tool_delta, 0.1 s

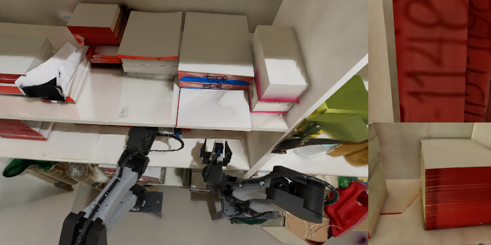R 142 751 319, 12 9 99, 99 -2 -12, 82. L -86 634 416, 29 1 96, 0 100 -1, 34. Camera 887, 1 87 48, 100 -1 0

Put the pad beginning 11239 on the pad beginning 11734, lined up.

R500500500500500500501 L500519499493500500540
